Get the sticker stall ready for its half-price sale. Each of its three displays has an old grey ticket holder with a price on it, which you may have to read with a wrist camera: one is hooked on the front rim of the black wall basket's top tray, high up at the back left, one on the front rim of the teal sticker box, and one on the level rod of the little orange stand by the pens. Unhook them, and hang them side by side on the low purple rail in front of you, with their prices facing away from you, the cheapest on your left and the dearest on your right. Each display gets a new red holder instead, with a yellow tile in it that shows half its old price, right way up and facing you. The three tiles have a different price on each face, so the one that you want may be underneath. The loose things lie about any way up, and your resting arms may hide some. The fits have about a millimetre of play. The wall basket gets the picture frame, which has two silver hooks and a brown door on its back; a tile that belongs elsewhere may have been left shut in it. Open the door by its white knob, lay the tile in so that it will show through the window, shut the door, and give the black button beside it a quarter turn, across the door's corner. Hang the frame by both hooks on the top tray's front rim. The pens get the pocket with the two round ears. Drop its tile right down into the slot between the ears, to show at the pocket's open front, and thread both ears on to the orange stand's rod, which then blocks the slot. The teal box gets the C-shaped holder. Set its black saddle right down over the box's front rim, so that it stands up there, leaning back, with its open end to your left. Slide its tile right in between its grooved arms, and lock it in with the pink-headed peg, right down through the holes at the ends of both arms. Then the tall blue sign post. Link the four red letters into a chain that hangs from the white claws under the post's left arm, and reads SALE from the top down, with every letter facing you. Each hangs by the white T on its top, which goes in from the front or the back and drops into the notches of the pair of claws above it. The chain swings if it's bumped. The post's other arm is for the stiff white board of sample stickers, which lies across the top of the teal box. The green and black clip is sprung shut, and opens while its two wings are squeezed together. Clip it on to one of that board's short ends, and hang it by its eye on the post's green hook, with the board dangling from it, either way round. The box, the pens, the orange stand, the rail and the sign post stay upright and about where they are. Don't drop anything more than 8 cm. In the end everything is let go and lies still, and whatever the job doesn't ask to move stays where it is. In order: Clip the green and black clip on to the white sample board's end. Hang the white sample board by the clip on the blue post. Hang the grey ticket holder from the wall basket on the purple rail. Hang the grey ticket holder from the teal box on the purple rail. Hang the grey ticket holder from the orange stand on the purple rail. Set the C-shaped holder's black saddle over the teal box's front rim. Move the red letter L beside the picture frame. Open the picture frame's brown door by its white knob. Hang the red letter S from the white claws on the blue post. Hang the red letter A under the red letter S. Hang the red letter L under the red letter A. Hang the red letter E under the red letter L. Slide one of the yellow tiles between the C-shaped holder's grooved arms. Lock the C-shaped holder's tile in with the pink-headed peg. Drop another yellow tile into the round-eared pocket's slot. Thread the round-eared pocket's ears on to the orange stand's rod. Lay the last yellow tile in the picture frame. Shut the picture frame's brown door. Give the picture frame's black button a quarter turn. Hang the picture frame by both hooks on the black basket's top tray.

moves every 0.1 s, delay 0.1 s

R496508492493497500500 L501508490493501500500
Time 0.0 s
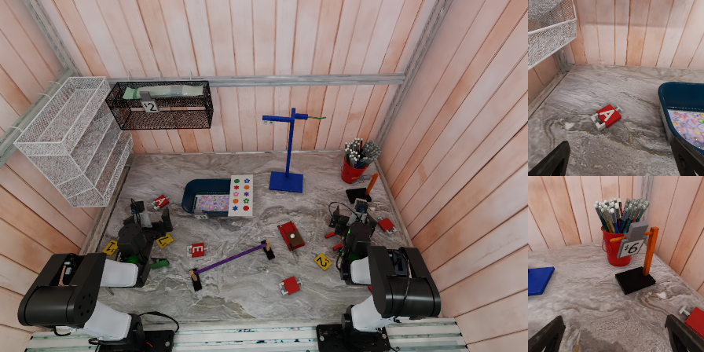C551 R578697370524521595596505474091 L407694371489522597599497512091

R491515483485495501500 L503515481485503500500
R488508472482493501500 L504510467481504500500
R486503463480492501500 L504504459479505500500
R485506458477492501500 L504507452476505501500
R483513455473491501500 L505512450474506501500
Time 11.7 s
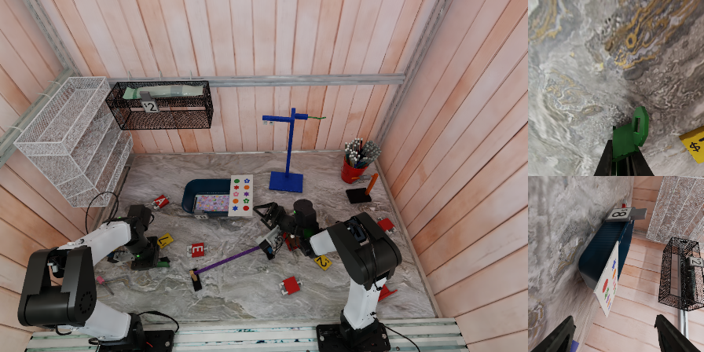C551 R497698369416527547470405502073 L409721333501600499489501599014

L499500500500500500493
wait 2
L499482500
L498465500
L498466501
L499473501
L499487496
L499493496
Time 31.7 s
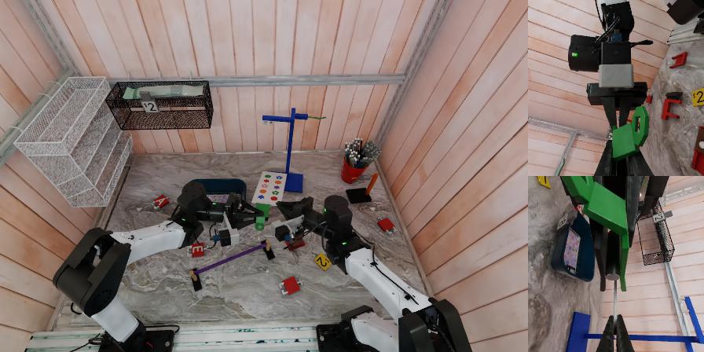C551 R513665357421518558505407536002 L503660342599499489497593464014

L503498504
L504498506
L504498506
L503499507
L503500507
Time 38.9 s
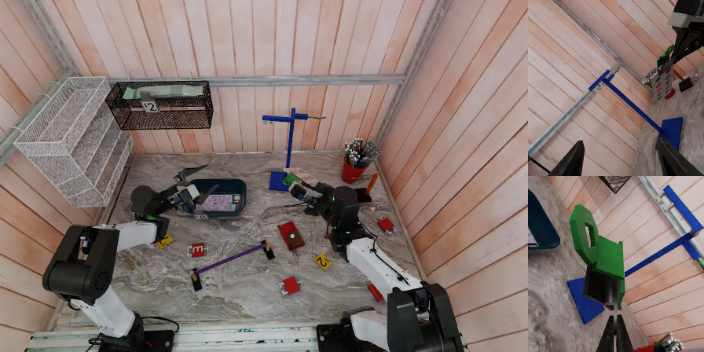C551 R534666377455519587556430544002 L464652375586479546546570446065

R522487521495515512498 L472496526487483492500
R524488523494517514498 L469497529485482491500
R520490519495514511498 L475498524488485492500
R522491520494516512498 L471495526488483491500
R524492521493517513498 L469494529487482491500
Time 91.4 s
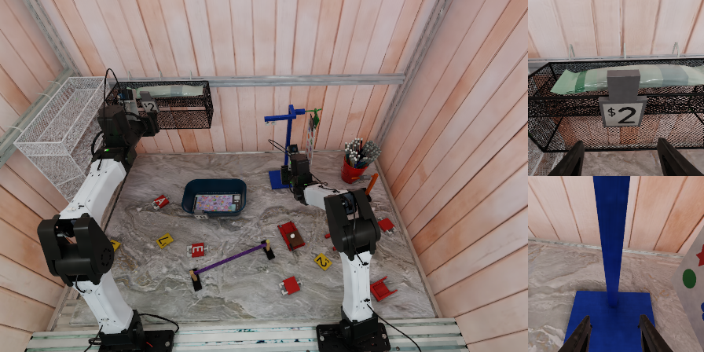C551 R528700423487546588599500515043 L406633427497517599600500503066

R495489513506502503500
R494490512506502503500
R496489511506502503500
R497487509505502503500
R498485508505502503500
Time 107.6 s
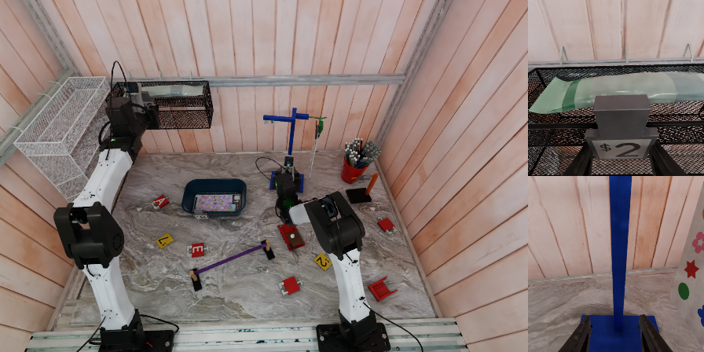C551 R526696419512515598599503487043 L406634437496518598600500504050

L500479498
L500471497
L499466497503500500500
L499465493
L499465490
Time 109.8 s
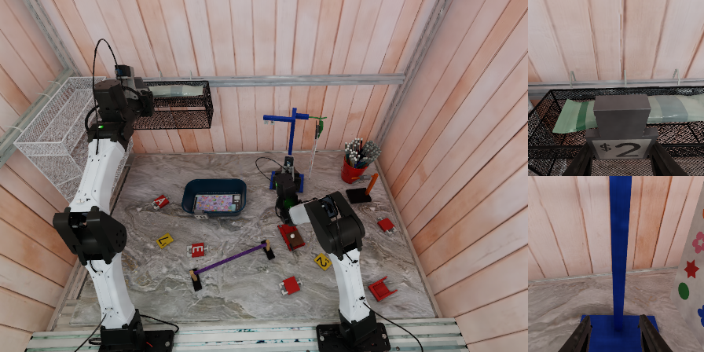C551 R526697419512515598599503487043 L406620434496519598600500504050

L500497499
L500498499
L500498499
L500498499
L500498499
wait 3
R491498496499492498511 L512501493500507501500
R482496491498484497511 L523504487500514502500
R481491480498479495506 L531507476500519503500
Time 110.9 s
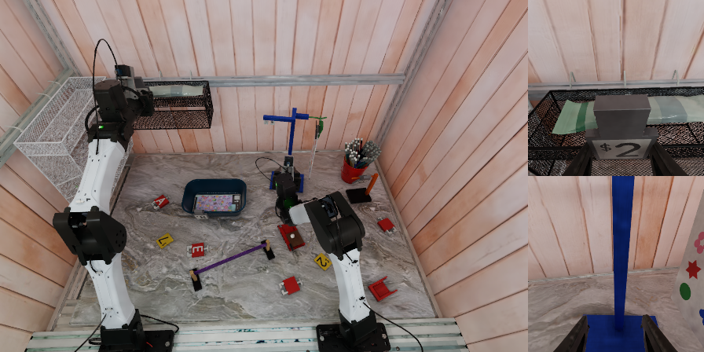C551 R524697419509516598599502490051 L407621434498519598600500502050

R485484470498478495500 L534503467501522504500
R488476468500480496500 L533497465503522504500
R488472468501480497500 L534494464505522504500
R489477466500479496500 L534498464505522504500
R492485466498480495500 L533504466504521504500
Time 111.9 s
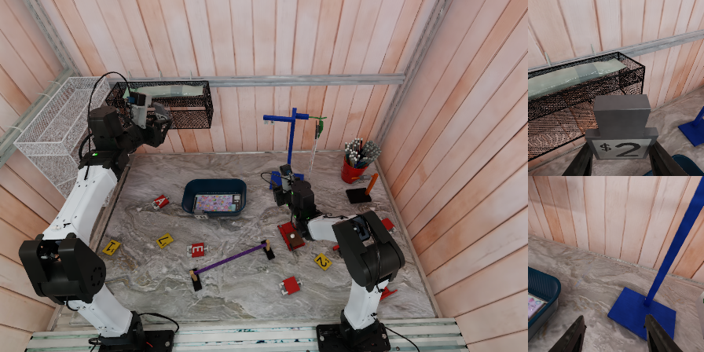C551 R516685395463523590592494540054 L429628408542521588590504456050

R495494462496481495500 L534512461501523504500
R495494460496481495500 L534514460501523504500
R494494459496481494500 L533516459500523504500
R495494460496481495500 L531517459499522504500
R496493460496481495500 L531518458499522504500
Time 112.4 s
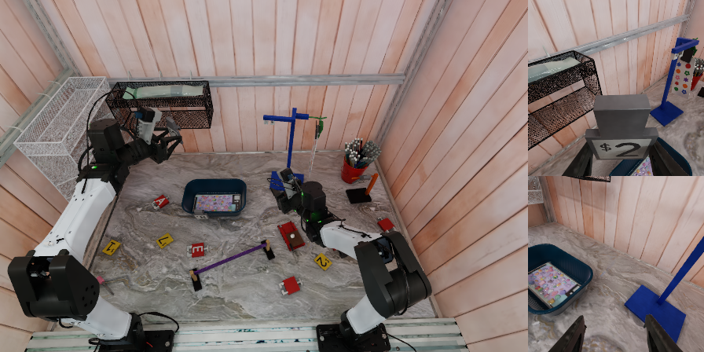C551 R514679384447526581582491557054 L439631396559522577578507438050

R498495459495482495500 L532520457499523504500
R498498462495483495500 L530522460498521504500
R498497461495483495500 L530524461497522504500
R498496461495483495500 L531527460497522503500
R499496464496485495500 L528526463496520503500
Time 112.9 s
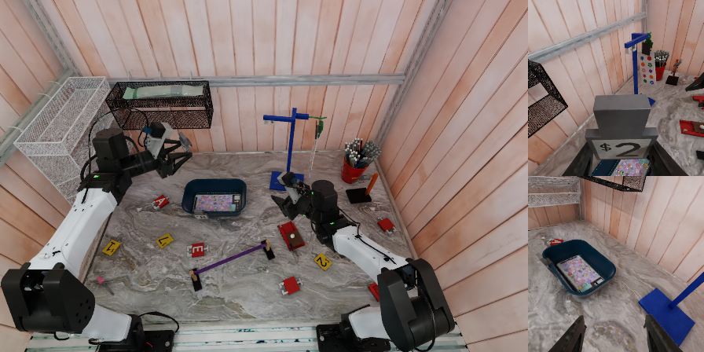C551 R514672372433530568569489572054 L449635384575523562562512422049

R498490464497485496500 L530529463496521503500
R498486465497484496500 L531528464496522503500
R498485469498485496500 L528529466496520503500
R497484467498484496500 L530531468496520503500
R496485463497483496500 L531534469496521503500
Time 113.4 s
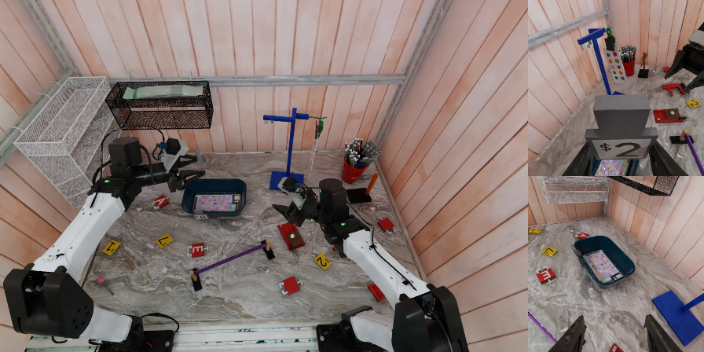C551 R514666361424535555554487583054 L461642373586527543541514410049

R497489467496485497500 L527532474495518502500
R497485466496485497500 L529537476494519503500
R497484464496484497500 L530543478493519503500
R498487468497486497500 L527540481492517503500
R499493476497490498500 L528539479493518503500
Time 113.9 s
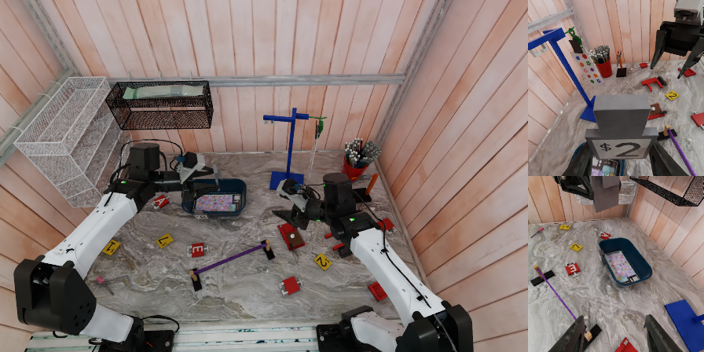C551 R512659352418538542540487591054 L471648366592529527523516404050

R500500483497494499500 L529538477493520503500
R501503489497496500500 L526533478494518502500
R501501492498497500500 L529531479495519502500
R501500493 L531527479496519501500
R500499494 L527522482496517501500
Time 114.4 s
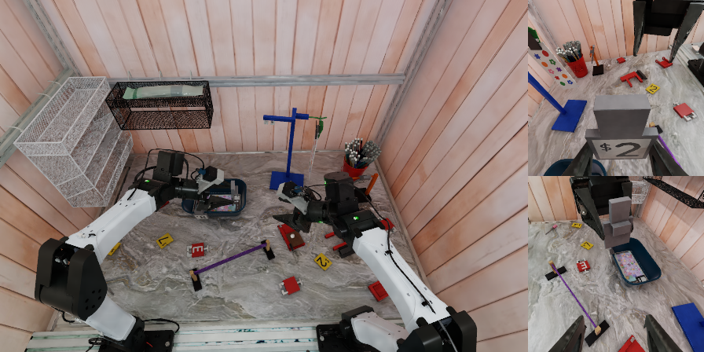C551 R512659348416541536534488593054 L482659361594534509504515401050

R500498496 L529524481495518501500
R500497497 L527524482495517501500
R500497498 L527523482495517501500
R500497499 L518520483494513500500
L514516485494511500500
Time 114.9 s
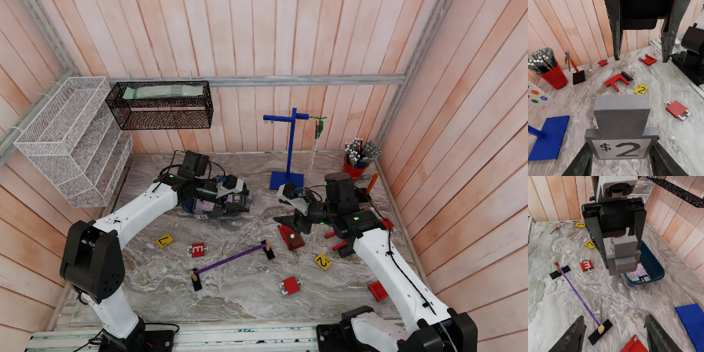C551 R512659347415541534533489594054 L494666357593536493486517403050

L512514487494510500500
L514513488494510500500
L514515487493510500500
L511515486493509500500
L509514487493508500500
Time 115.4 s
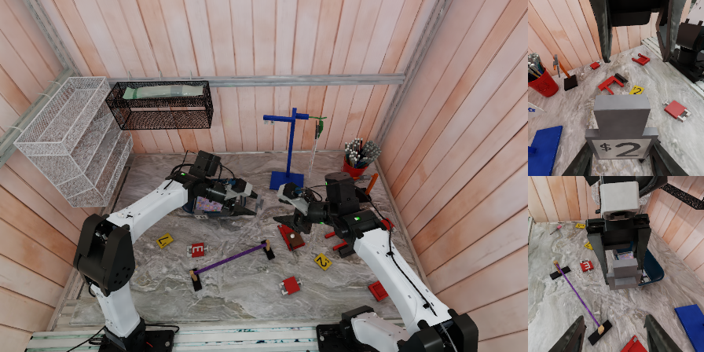C551 R512658347415540534533489594054 L500668356592537485477519404050

L508513488493508500500
L509512488492508500500
L509513488492508500500
L506512488492506500500
L503511488491505500500
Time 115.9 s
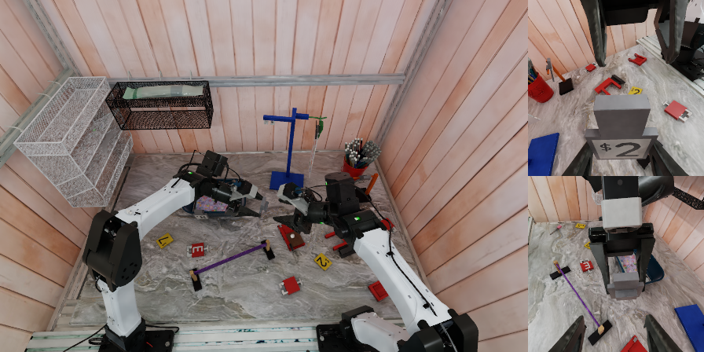C551 R512658347415540534533489594054 L503670356591538482473520406050

L501509489492504500500
L500509489491504500500
L500509489492504500500
L500509489492504500500
L500509491492504500500
L500508493494503500500
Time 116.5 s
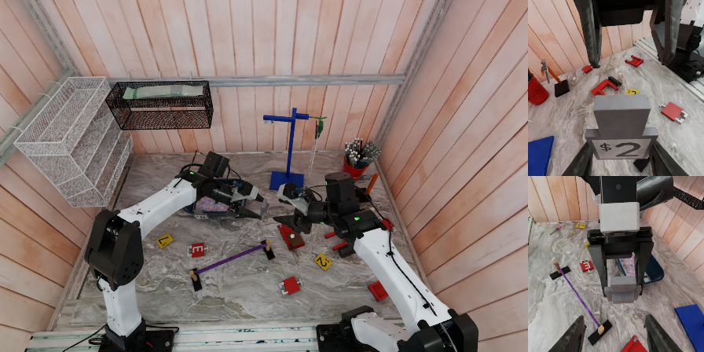C551 R512658347415540534533489594054 L503670354591537479471517406050

L500505496496502500500
L500499498
L500498499
L500498501
L500498501
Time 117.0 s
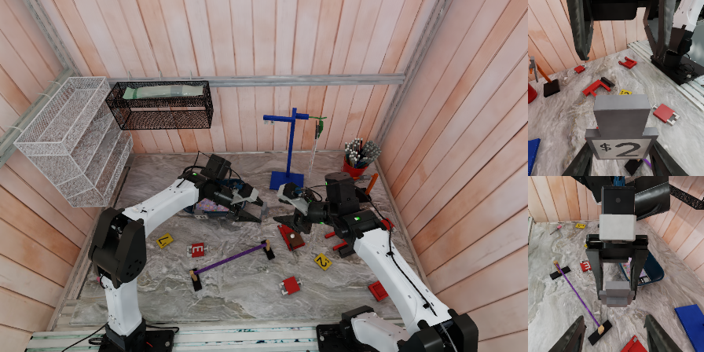C551 R512658347415540534533489594054 L503673352590536475469512406050

L500498502
L500499501
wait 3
R498502501
R495502502
R489505505
R485508509
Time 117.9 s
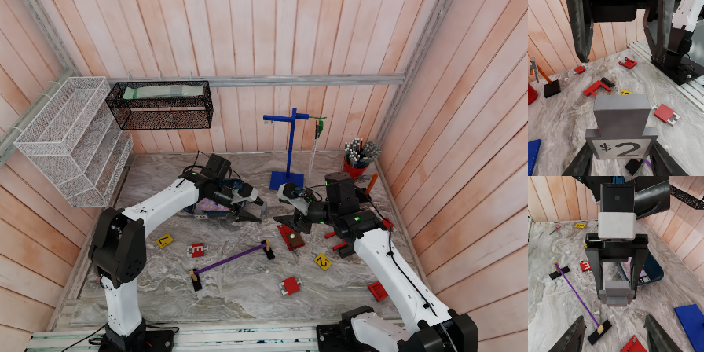C551 R512658347415540535533489594054 L503672352590536475469512406050

R487507508
R488507508
R489506507500501501500
R488507506
R491508505
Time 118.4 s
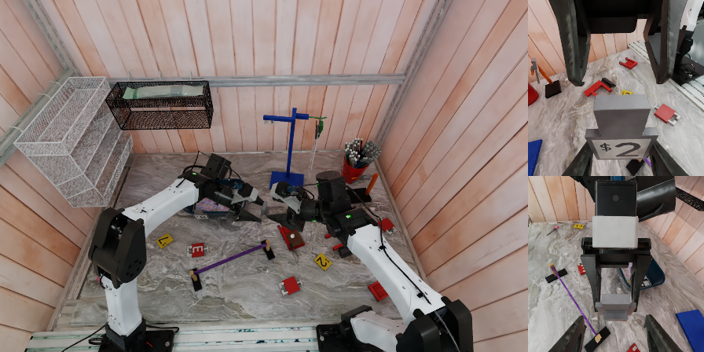C551 R507660350415540534532488594054 L503672353590535475469513406050

R492508505
R491509504
R490510504
R490511504
R493510503
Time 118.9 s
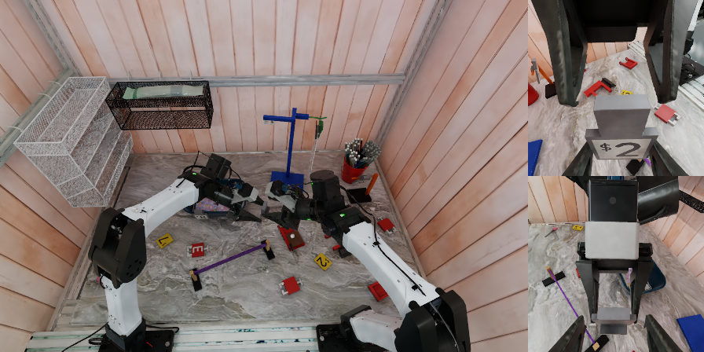C551 R504660351415540534532488594054 L503672353590535475469513406050

R495509502
R497508500
R497508500
R498509499
R498509499
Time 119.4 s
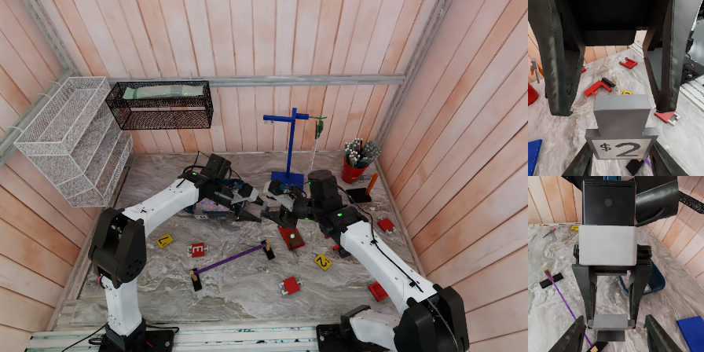C551 R503661352415539535533487594054 L503672353590535475469513406050

R498508499
R499504500
hold
hold
hold
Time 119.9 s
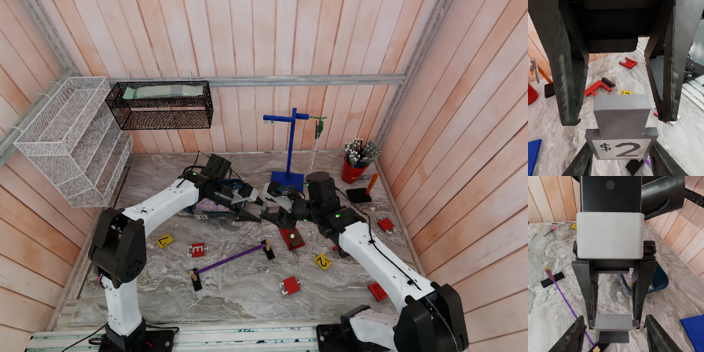C551 R503663352415540535533489594054 L503672352590535475469513406050

R500501500500500500468
R500501500500500500468
R500500500500500500483
R501500501500501500495
R501500500500501500495
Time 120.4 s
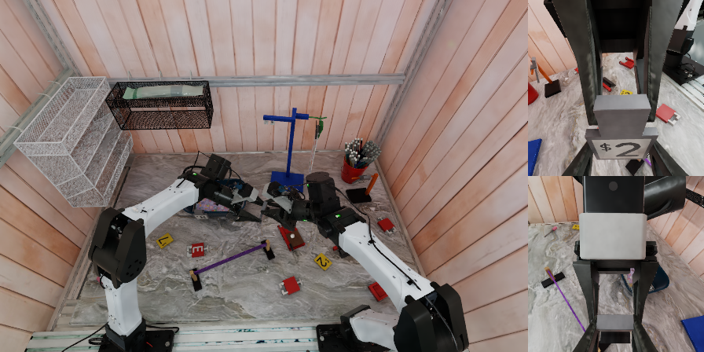C551 R503663352415540534533489594027 L503672353590536475469513406050

R501500500500501500495
R501500500500501500505
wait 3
L500499500500500500516
L500499500500500500516
L500498500500500500511
R499496499
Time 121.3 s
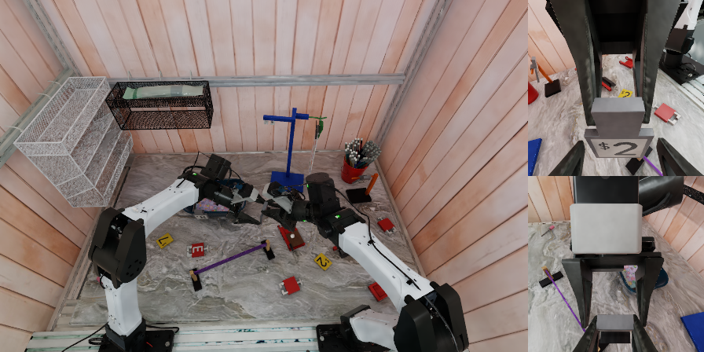C551 R503664352416541536534490593027 L503673353590536475469513406065

R499496498
R499496498
R499496498 L496497502
R499497499 L492495504
R498497499 L484492507
R498498499 L480489508
R499498499 L478489509
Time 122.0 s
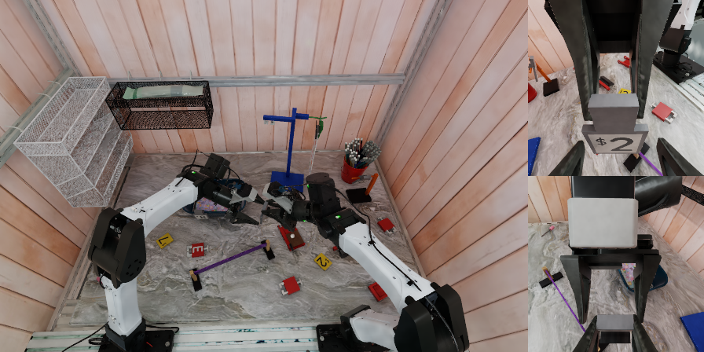C551 R503664352416541536535490593027 L501671353590537475469512406065

R499498499 L484494504
R499498500 L488496501
L490498500
L490497502
R500498501 L490498504
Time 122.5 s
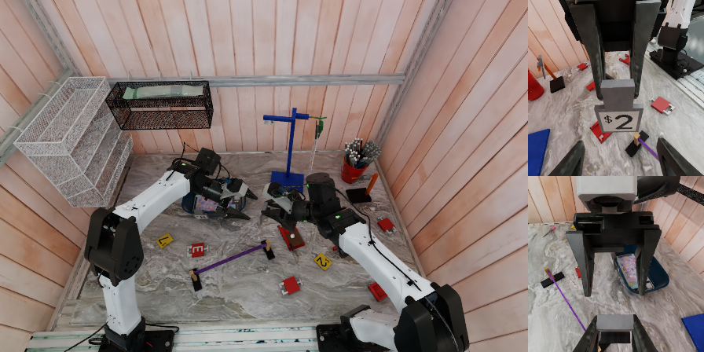C551 R503663351415540535534490594027 L495668355590538476469515406065

R500498501 L490500504497500498500
L491501504497500499500
L491501504497500499500
L494501503497501499500
L496502503497501498500
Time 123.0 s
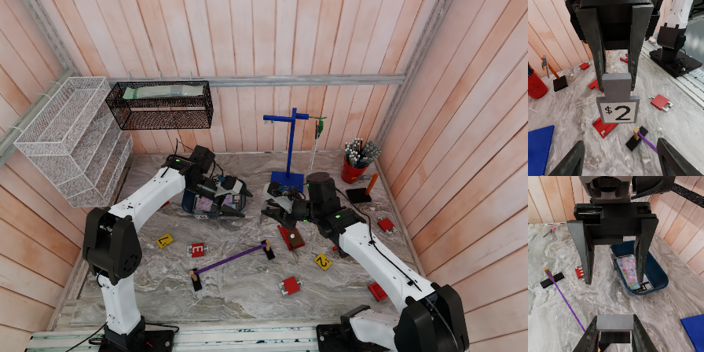C551 R503663352415540535534489594027 L491666356590538477469516406065

L498505502497501498500
L499507503496500499500
L500507503496500499500
L500507503496500499500
L500507503496500499500
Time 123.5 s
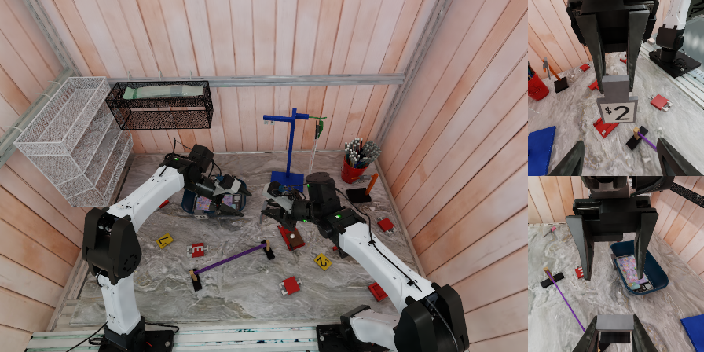C551 R503663352415540535534489594027 L491665355590537476469516406065

L500506503
L500503501
hold
L500498500
hold
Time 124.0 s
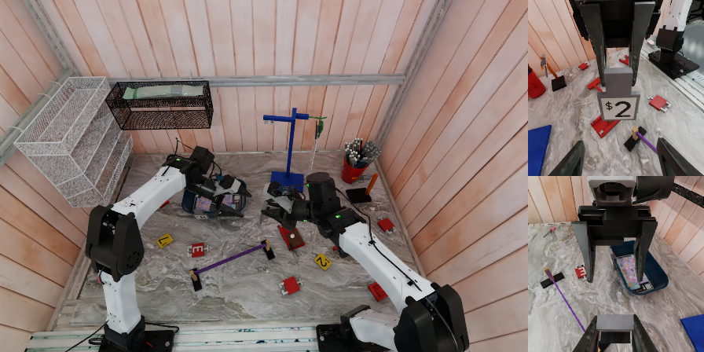C551 R503663352415540535534489594027 L491667356590536475469513406065

hold
L500501509499494503489
L499503518497487506489
L493505520494481508494
L486506518492476510500
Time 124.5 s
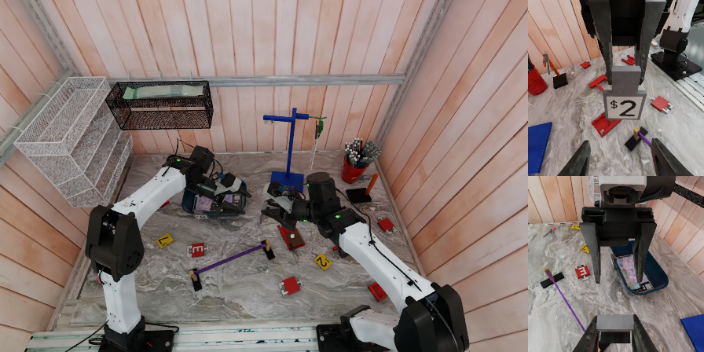C551 R503663352415540535534489594027 L491669358591536478473508404054

L481502516493474511500
L480498516494473511500
L480500517494472511500
L479505516493472512500
L478508516492472512500
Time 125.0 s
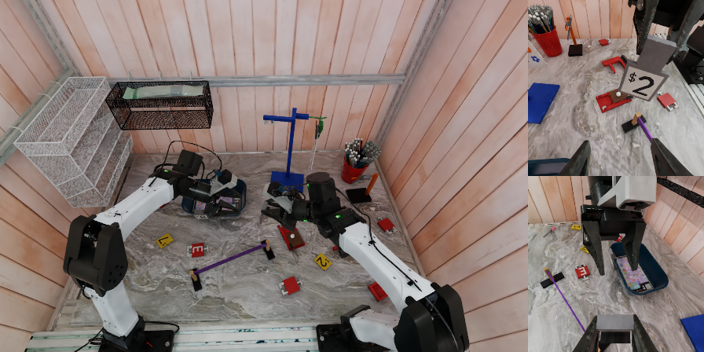C551 R503663352415540535534489594027 L485672361589546497500493400054

L477508516492471512500
L475509515492471513500
L475508514492471513500
L473509513493472514500
L472511511492472514500
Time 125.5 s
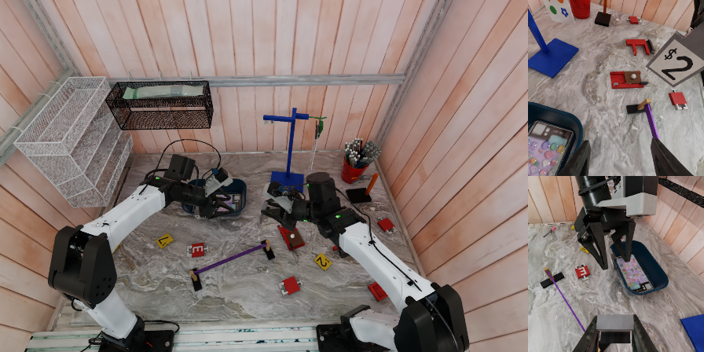C551 R503663352415540535534489594027 L477677364579559514531481407054

L470513508491472515500
L469514505490472516500
L468514503490472516500
L468515501490472517500
R496504505499507500500 L469513501490473516500
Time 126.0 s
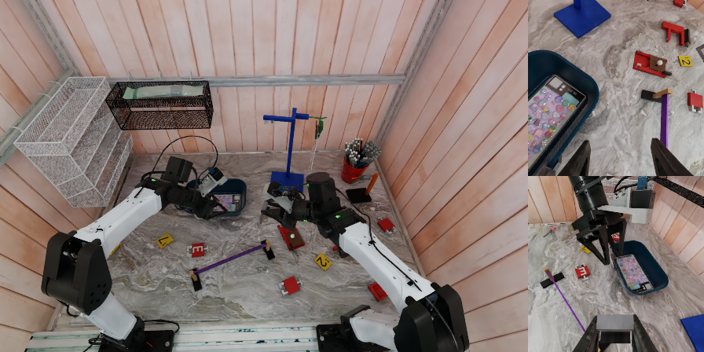C551 R503663352415540535534489594027 L469683366563574524559475423054

R491507510497514500500 L469512502491473516500
R479512510496519501500 L471508504493474514500
R470518509496522501500 L474504505495476513500
R469522509496523502500 L478501507496479512500
R470523511496526502500 L480499508497480511500
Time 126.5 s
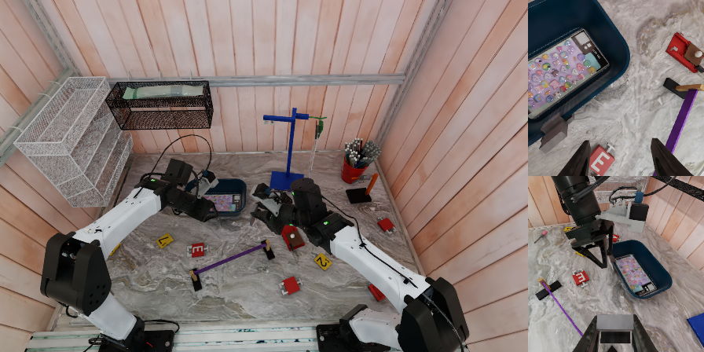C551 R494666350420542542543492590027 L459689365543586526581476446054

R472521513497528502500 L481501508497480512500
R475517513498528502500 L482505506496481511500
R477518509498528502500 L482508506495481512500
R478517507499528502500 L481508507495481512500
R480509506500526504500 L483506508497483511500
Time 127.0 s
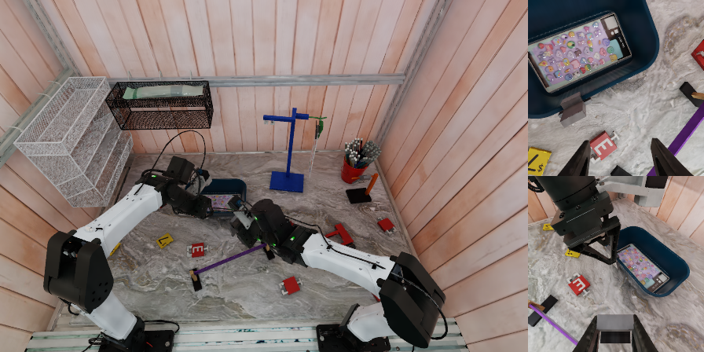C551 R479678348433549555561496579027 L454690366529592526591481464054

R480507501501525505500 L483505508497484511500
R481506497501525505500 L483505509497483512500
R484504497502522505500 L485504509498485511500
R486506491501522504500 L483505509497484511500
R490509487501523504500 L481506508496483512500
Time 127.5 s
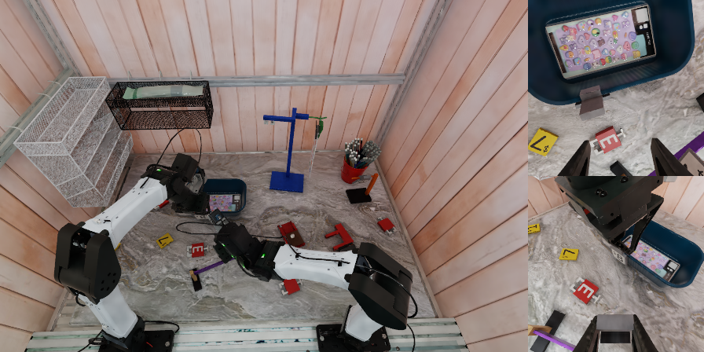C551 R468685342445552566576497565027 L450692368517596523597487481054

R494508488501521504500 L482505508497485511500
R494512484500521503500 L483505510498485511500
R497513485500521502500 L483505511499486511500
R497510487501520502500 L485504513500487510500
R499512487501516501500 L488503509501491509500
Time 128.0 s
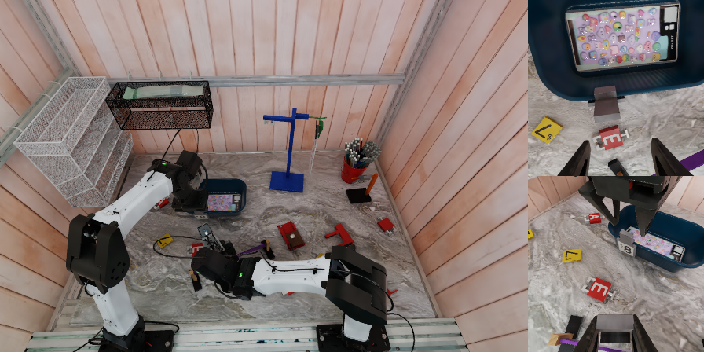C551 R459690332457552573586501550027 L447694371507598518600494496054

R503512492502514501500 L489501505501493507500
R505511496502513501500 L491499504502495506500
R506510498503510500500 L492498505503496506500
R507509500503508500500 L493499505503497506500
R508508501503507500500 L492499505503497506500
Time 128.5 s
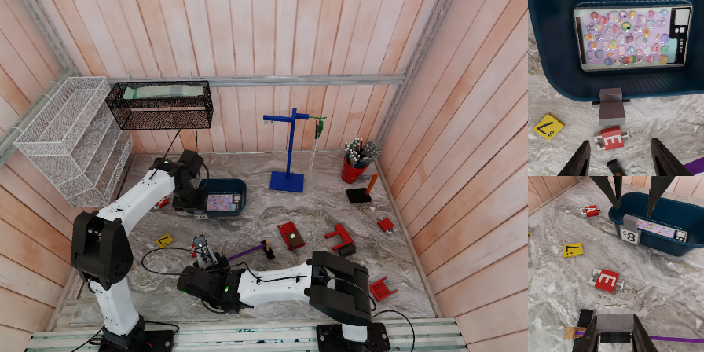C551 R458695328462553576590503543027 L445695371504598517600496500054

R509508501504506500500 L493499505502497505500
R508510500504505499500 L495500504502498503500
R509512500504504499500 L497500503
R509513500503504499500
R510511501503504498500
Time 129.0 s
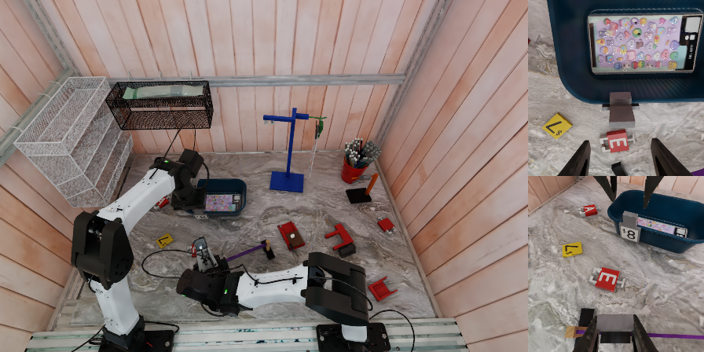C551 R458696328463552577591504542027 L443694372500598519600500502054

R509507501503504499500
R509506501504504499500
R509506501504504499500
R509506502504504498500
R507504502503504498500
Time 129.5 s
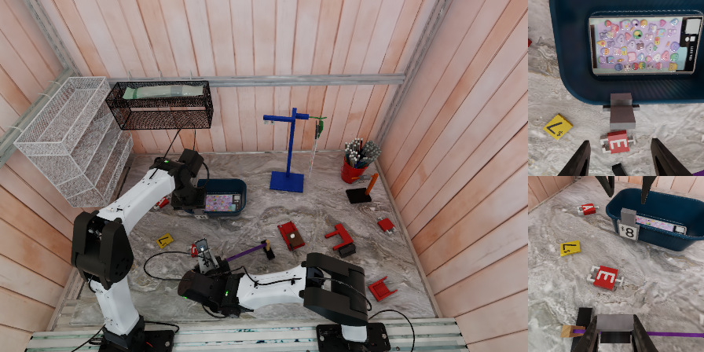C551 R459698327464551578591503540027 L443694373499598519600500503054

R505503502502503499500 L501501498
R503501501 L501501498
R502500501 L501501498
L500501498
L500501498
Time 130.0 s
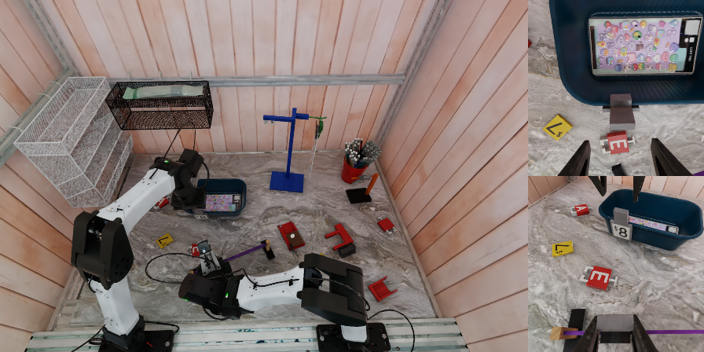C551 R460699328467550580593501538027 L443694373500598520600500503054

hold
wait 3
R500502498
R500505498
R500508498
R500511498
